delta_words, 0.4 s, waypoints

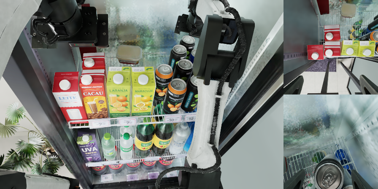R 228 478 700, 13 83 54, 97 2 -26, 79. L -123 284 360, -4 87 50, 100 -1 9, 94. Camera 654, 5 79 62, 100 -6 0

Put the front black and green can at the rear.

R left 3 up 13 near 23 tipnear 7 tipleft 1 open 1 L right 0 tipaway 0
